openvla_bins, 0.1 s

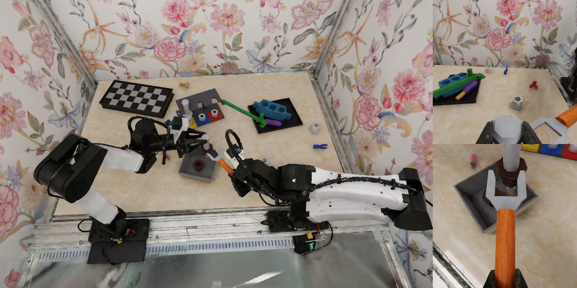R 55 96 749, -49 -8 87, 76 -53 39, 16. L -44 -20 776, 99 -12 7, 14 84 -52, 27. Camera 834, -3 -53 -85

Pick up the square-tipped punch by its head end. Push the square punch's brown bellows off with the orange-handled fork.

128 128 128 128 128 128 0 128 128 129 128 128 128 0
